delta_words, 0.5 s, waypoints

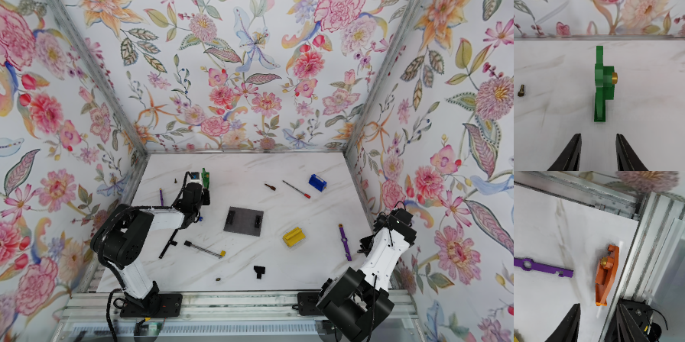R 397 770 235, 19 98 -4, 26 -9 -96, 35. L -253 818 563, -3 50 87, 100 1 2, 34. Camera 901, 0 77 64, 100 0 0

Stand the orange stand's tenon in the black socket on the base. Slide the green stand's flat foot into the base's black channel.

R left 20 down 27 near 24 tipaway 2 cw 16 tipleft 16 close 1 L right 3 away 2 tipaway 0
